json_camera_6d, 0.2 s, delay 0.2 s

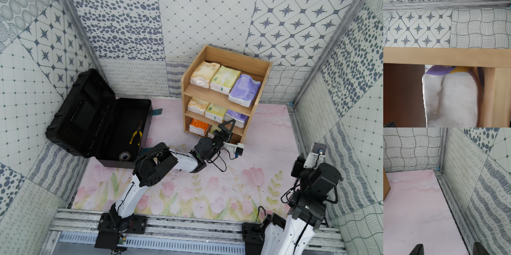R 425 109 734, 42 -50 76, 91 22 -35, 45. L 185 -4 926, 68 -69 25, 11 43 90, 89. Camera 959, 0 -57 -82
{"right": {"position": [0.425, 0.109, 0.734], "rotation": [-0.008, -0.840, -0.542, 0.909, 0.219, -0.354], "gripper": 0.045}, "left": {"position": [0.185, -0.004, 0.926], "rotation": [0.723, 0.585, -0.367, 0.105, 0.432, 0.896], "gripper": 0.089}}

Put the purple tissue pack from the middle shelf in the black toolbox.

{"right": {"position": [0.425, 0.109, 0.734], "rotation": [-0.009, -0.841, -0.542, 0.909, 0.219, -0.355], "gripper": 0.045}, "left": {"position": [0.202, -0.035, 0.944], "rotation": [0.721, 0.577, -0.384, -0.044, 0.591, 0.806], "gripper": 0.090}}
